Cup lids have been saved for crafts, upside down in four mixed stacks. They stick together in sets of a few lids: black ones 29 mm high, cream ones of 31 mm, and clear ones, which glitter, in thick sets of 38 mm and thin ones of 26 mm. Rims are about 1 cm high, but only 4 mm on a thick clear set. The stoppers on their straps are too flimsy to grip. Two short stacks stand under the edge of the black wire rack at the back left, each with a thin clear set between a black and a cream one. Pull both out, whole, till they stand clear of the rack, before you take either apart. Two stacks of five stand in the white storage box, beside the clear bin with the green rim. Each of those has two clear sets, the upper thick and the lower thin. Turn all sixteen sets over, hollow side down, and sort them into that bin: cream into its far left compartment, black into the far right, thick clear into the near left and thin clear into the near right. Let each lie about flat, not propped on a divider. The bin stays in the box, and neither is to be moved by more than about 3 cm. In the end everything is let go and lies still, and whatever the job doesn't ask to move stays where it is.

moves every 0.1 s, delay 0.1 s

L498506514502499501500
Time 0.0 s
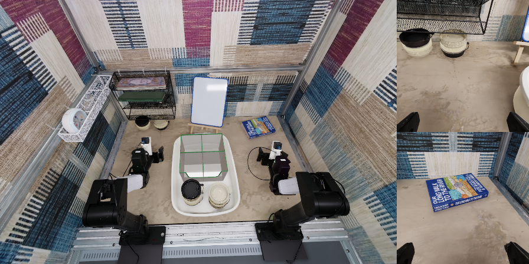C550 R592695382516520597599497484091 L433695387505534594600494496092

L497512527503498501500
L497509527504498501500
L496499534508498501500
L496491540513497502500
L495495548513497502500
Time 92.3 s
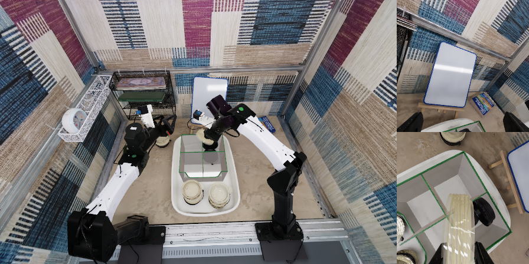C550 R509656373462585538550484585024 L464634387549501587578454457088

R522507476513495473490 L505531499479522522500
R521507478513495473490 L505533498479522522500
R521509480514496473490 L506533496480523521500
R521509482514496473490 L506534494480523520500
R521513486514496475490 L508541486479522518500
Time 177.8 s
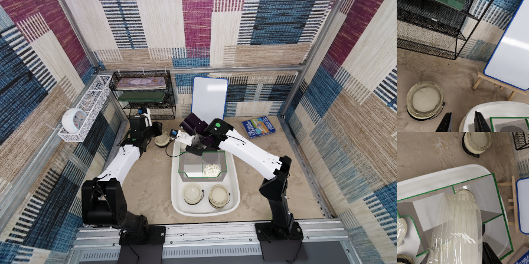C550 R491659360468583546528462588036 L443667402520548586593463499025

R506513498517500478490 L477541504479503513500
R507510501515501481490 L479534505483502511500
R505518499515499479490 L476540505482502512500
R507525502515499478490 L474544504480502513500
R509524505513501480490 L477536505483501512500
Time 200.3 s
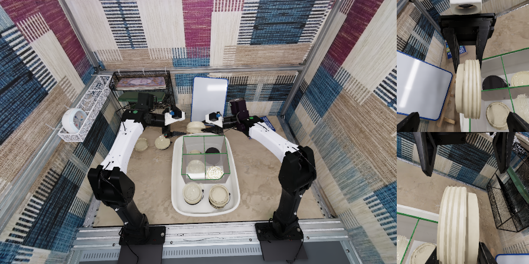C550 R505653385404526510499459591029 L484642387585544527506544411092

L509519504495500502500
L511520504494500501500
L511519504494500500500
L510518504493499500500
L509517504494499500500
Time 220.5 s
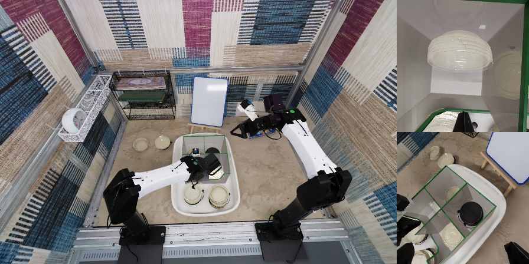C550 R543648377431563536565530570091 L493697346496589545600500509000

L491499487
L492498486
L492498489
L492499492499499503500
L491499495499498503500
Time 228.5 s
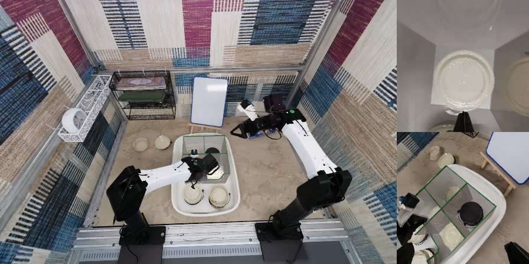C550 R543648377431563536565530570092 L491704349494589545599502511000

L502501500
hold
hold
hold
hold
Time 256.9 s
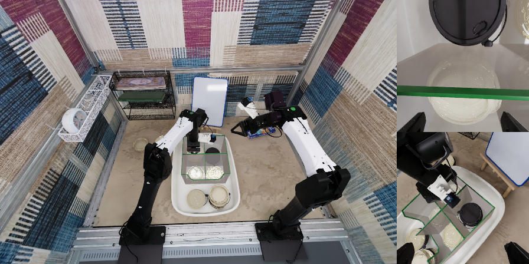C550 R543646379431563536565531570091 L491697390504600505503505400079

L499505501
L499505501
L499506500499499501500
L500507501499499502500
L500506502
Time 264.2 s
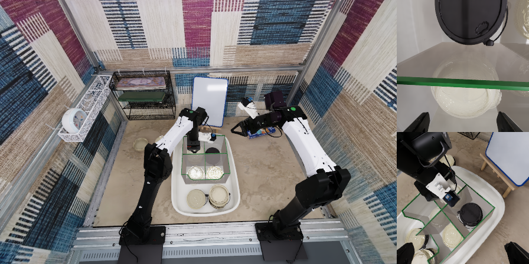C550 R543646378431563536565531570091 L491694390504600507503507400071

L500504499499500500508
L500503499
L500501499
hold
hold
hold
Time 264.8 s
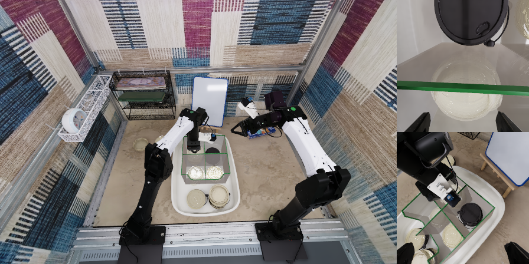C550 R543646378431563536565531570091 L491695390504600506503506400070

hold
L500498500
L500497500
L501497500
L501496501501500499508
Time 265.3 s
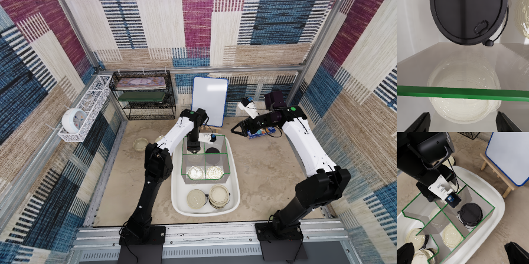C550 R543646378431563536565531570091 L491696390503600505503505400070

L500496501
L500496501
L501496500
L501496500501500500508
L500496500501500500514
L499497501501500500512
L500497501501500500506
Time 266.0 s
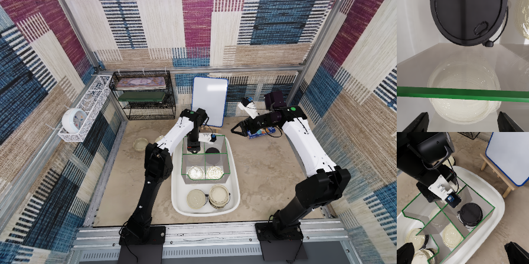C550 R543646378431563536565531570091 L491696390504600505503505400077

L500497501
L500497501
L500497501
L500501501500500500500
L500506501499500501500
L500506501
L500509501498500502500
L500513500496500502500
L499516499496500503500
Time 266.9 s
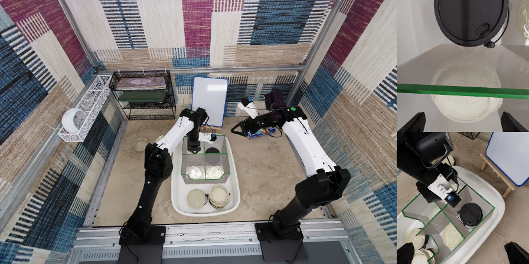C550 R543646378431563536565531570091 L492694391505600508504507400080

L498523497494500504500
L498528496493500504500
L497530496492500505500
L497530496492500504500
L498528496493500504500
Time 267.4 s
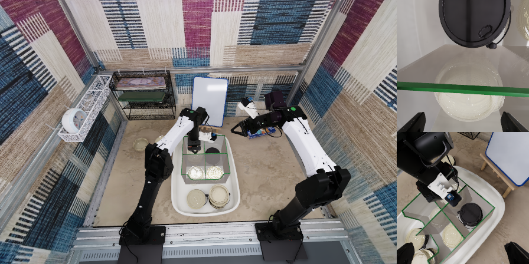C550 R543646378431563536565531570091 L492695391505600507504507400080

L498525497494500504500
L498523496494500504500
L498523497494500504500
L498523497494500504500
L498522497494500503500
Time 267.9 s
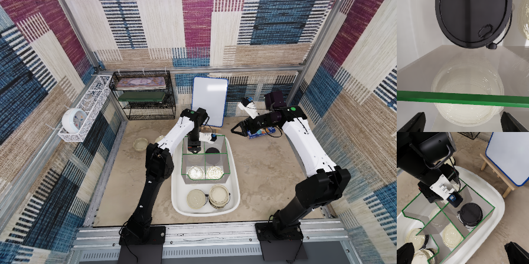C550 R543646378431563536565531570091 L492697391504600506503506400080

L497518497495500503500
L498510498497500502500
L500505500
L500504501
L500504501
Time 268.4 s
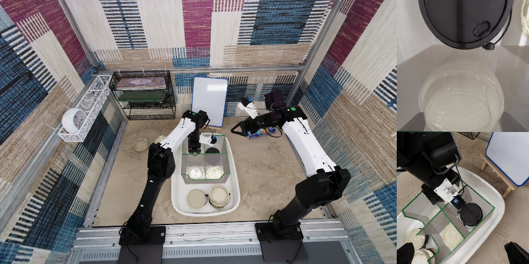C550 R543646378431563536565531570091 L492701390501600501503501400079

L500503501
L500503501
L500503501
L500503501
L500503501
L500502500
L500502500
L500502500
L499502500
L500502500
L500502500
L500502500
L500502500
L500502500500500500495
L500502500500500500495
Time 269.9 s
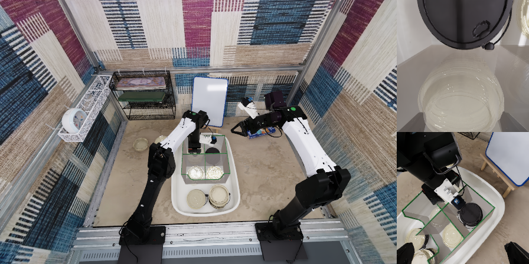C550 R543646378431563536565531570091 L492701390501600501503501400077

L500502500500500500490
L500501499500500500495
L500501499500500500490
L500500500500500500490
L500500500500500500495
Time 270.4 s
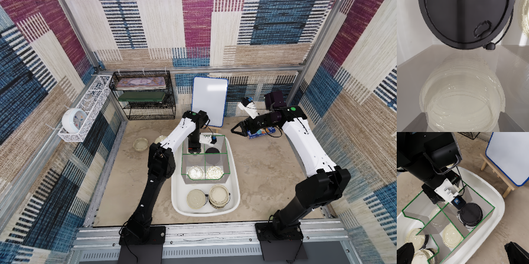C550 R543646378431563536565531570091 L492701390501600501503501400071

L500501500500500500490
L500501500500500500490
L500502500500500500495
L500503500
L501503501
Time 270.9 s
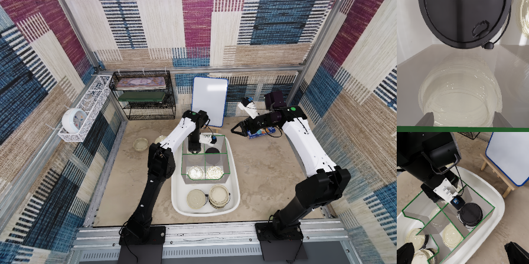C550 R543646378431563536565531570091 L492700390501600501503501400063

L501503501
L501503501
L500493500502500499500
L500483500504500498500
L498471499507499496500
L497459499510497494500
L492451499511490493500
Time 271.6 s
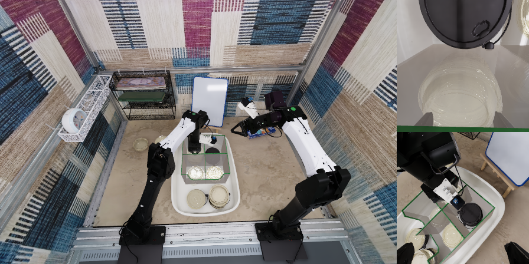C550 R543646378431563536565531570091 L492700390501600502503502400064

L489443500513483492500
L486441500513476491500
L483443500512473491500
L484450500510471492500
L484457500508470492500
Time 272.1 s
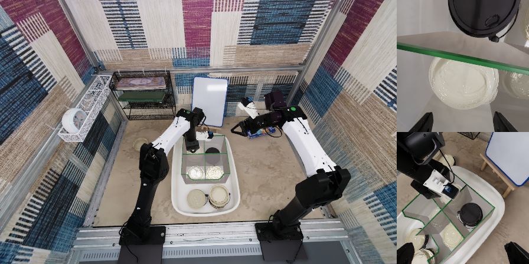C550 R543646378431563536565531570091 L487692389504599509524508403064

R497507500496506496488 L484461499507470493529
R495513500493512492489 L483462497506470493529
R491519502490517489493 L483460498507469493516
R489522502489520487500 L483460498507469493500
R489525505489522486500 L479462497506468494500
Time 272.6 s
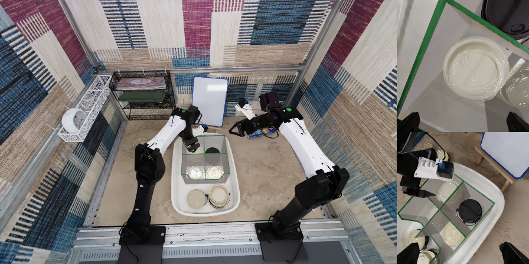C550 R540648378438569538572530563081 L483690389505599513555508417092

R490528508488524485500 L475465496504467495500
R488532511487525484500 L470468494503466497500
R486535513487525483500 L470471493502466497500
R485537512487526483500 L477470493503468496500
R485538511487526483500 L482467493504470495500
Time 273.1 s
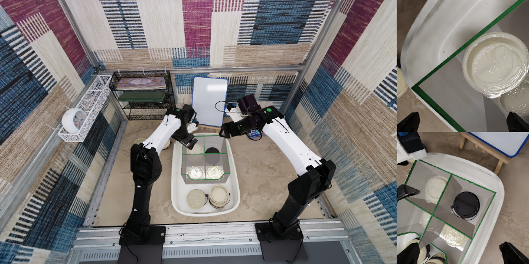C550 R531657379460583539588523541081 L475689389502599512582506442092

R484539510488526483500 L482467494505470495500
R483541510488525483500 L481469494505470495500
R491533506491520486500 L484469494505477496500
R493532504492517487500 L486470495505480496500
R495529503494515488500 L488470496506483496500
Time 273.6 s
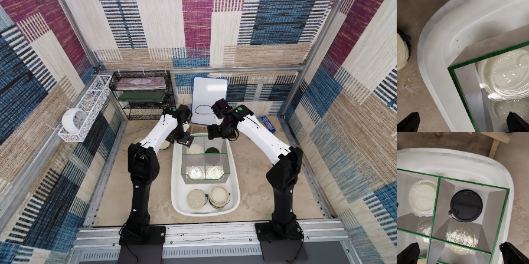C550 R520669383482592534598513516081 L470690387500599511596503471092

R492527505495513489500 L488471495505484496500
R491529503495510490500 L489471496506485496500
R496524500495508491500 L492469497507489496500
R499521500497506492500 L493471496507490496500
R500517501498505493500 L493471497507490496500
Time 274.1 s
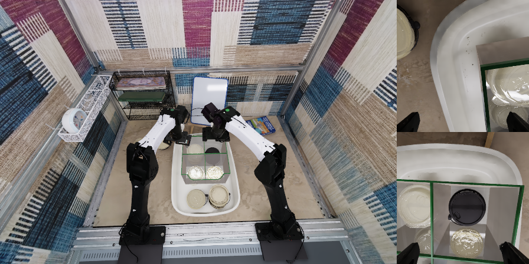C550 R515677385493595530600506503081 L467691386498600509599503488092

R499517501498503494500 L493471498507490496500
R498519502498503494500 L493471499507490496500
R498520501498502494500 L493471498507491496500
R497519501499502494500 L493472498507491496500
R496518502499502494500 L494472498507492496500
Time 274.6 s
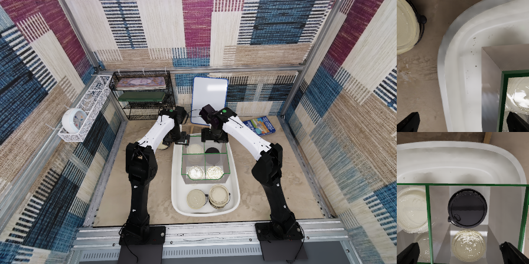C550 R515680386495596529600505500081 L466693386498600508600502497092

R497516502499501494500 L495469498507494496500
R499514502500501495500 L497468498507496496500
R501512501500501495500 L498467497507497497500
R502510500500501495500 L498467497507498497500
R502509500500501495500 L498467497507498497500
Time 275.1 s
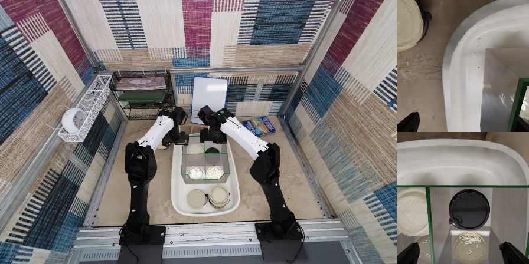C550 R513682386496596528600504500081 L465694386498600508600502502092

R501509500500500495500 L498467497507498497500
R501509500500500495500 L499469498507499497500
R501509500499500496500 L499475499506499497500
R502507500 L499485499503499498500
R502502500 L500495500
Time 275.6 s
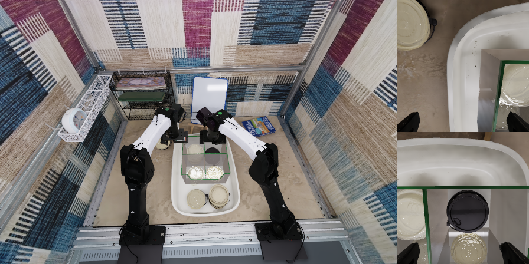C550 R513684386500596529600500500081 L464686386500599514600499503092

R501498499
R501497500 L501502501
R500497500 L501503501
L501503501
L500503501
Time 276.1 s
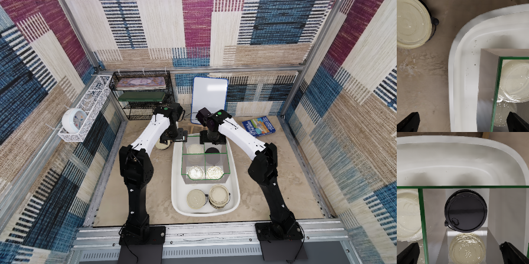C550 R514684386501596528600499499081 L464685386501599514600498504092

L500503501
L500503501
L500503500
L500503500
L500503500
R498505501501500502500 L500510500497501500500
R495510502502499504500 L499516500495501500500
R495517502500499504500 L499523501494501500500
R495512503498499504500 L499525500494501500500
R495499504500499504500 L500518500496501500500
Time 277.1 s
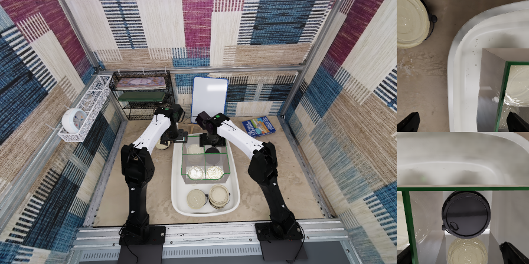C550 R513691386502597526600498500081 L464689386501599511600499505092

R495501503498499503500 L500517499496502500500
R497507502495499501500 L500518499496502500500
R498513500493499500500 L500519498495502500500
R501513498493499499500 L499517498496502500500
R503512496493499499500 L499516497496502500500
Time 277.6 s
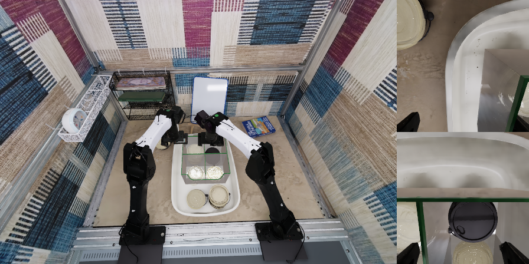C550 R511692388500597524600500500081 L464694386501600507600499505092

R502509497494499500500 L499515497497502500500
R502510498494499500500 L499516498496502500500
R501512498494499500500 L499517498496501501500
R502511497495499500500 L499516498496501501500
R501508497496499500500 L499511498497501500500
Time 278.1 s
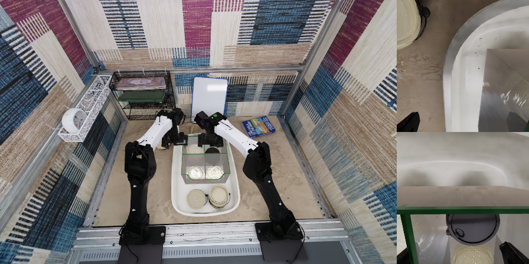C550 R511695387501598519600499499081 L464697386501600504600499505092

R502505497497499500500 L499508497
R502504498497499500500 L499507497
R501504498497499500500 L499507497
R501504498497499500500 L499506497
R501504498497499501500 L499506496
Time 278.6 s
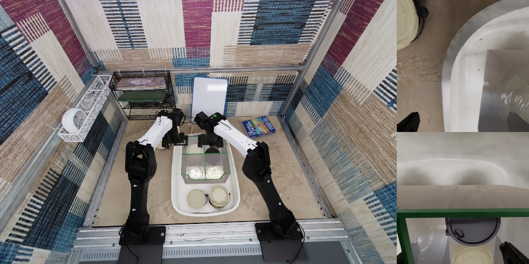C550 R511695387501598519600499499081 L464698386502600504600498505092

R502503498 L499506497
R502502499 L499505498
R501502499 L500502499
R500502498
R500502498
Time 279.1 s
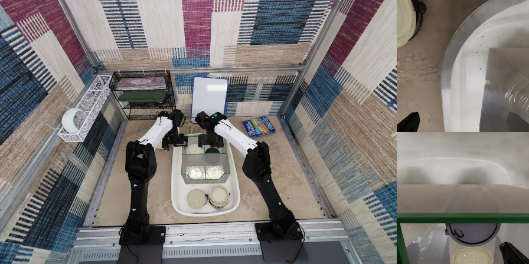C550 R512695387500599517600500500081 L464699386501600502600499504092

R500502498
hold
hold
hold
hold
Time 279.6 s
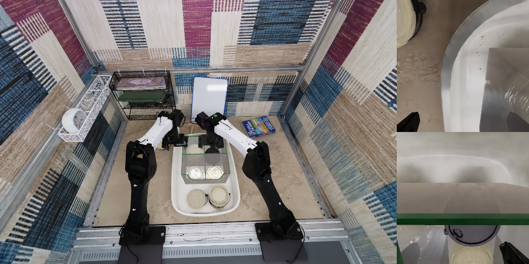C550 R512696387501599516600499500081 L464699386501600502600499504092

R500503501 L500505500
R501508501499500500500 L500510501499500500500
R501510502498500500500 L500513501
R499510504 L501514502499501500500
R499508505 L500516502
R500507505 L500516502498500500500
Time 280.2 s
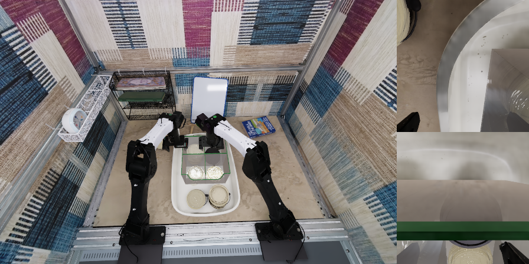C550 R512699386502599513600498501081 L464703386501600501600499503092

R500504505 L500511502
R500503504 L500506502
R500503503 L499503502
R500503503 L498503502
R498503503 L498502502
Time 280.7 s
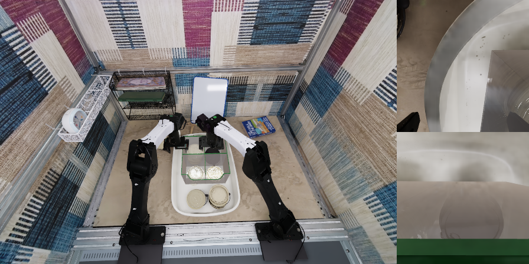C550 R512700386501599513600499501081 L465706386503600499600497503092

R497502502 L498502502
R495501502 L498502502
R494499502 L498502502
R493499501 L497502502
R492499500 L497501502
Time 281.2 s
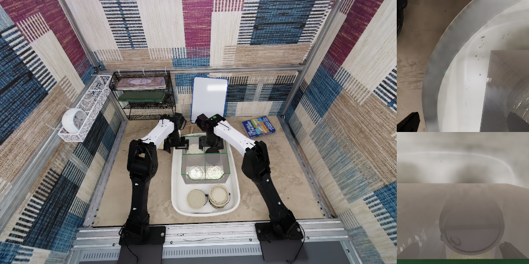C550 R512700387502599513600498500081 L465706386503600499600497503092

R493499501 L497501502
R494499501 L497501501
R494499501 L498501501
R494500501 L498501501
R494499501 L497501500
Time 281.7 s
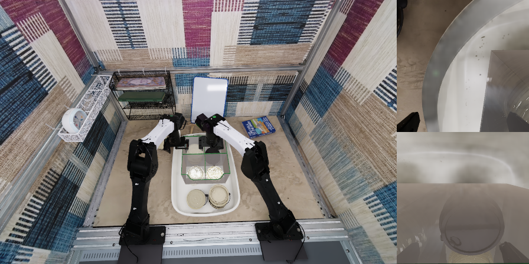C550 R512700387502599513600498500081 L465706386503600499600497503092

R494499501 L498501500
R497499501500500501500 L498501500
R500500501 L498501500
R503500501 L498501500
R506500501499500501500 L498501500
R505500500 L498501500
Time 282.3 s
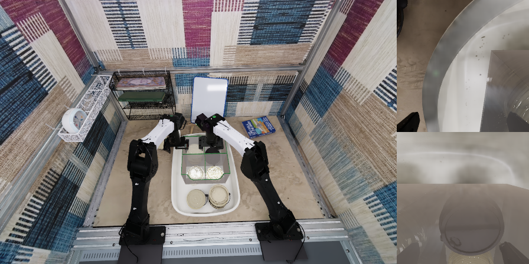C550 R512701387502599512600498500081 L465706386503600499600497503092

R504499499 L498501500
R503499499 L498501500
R503499499 L498501500
R503499499 L498501500
R503499499 L498501500
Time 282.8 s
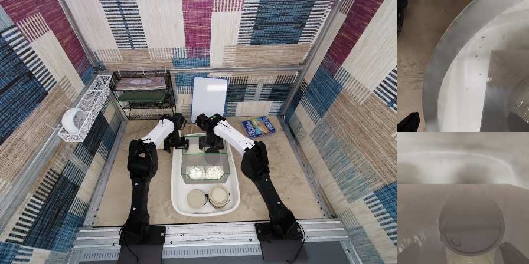C550 R512701387502599512600498500081 L465706386503600499600497503092

R503498499 L498501500
R502498499 L498501500
R502498499 L498501500
R502498499 L498501500
R502498499 L498501500
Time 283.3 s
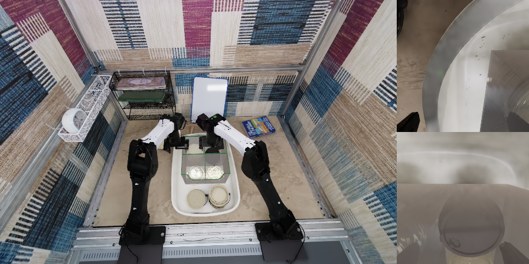C550 R513701387501599511600499501081 L465706386503600499600497503092

R502498499 L498501500
R502498499 L498501500
R501498499 L497501500
R501498500 L496501500
R501498500 L495501500
R500498500 L493501500
R498498500 L494501500
R496498501 L494501500
R494498501 L494501500
R493498501501500500500 L494501500
R492501501 L494501500
R492506500500501499500 L494501500
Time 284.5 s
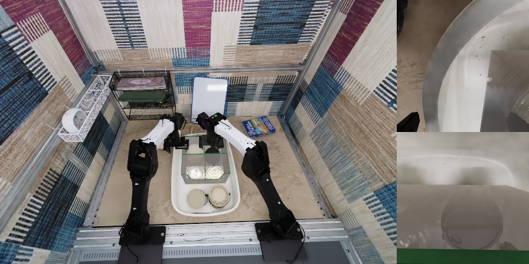C550 R512699388500599513600500501081 L465706386503600499600497503092

R492506500 L494501500
R494508499 L494501500
R495508500 L494501500
R496508500 L494501500
R496508500 L494501500
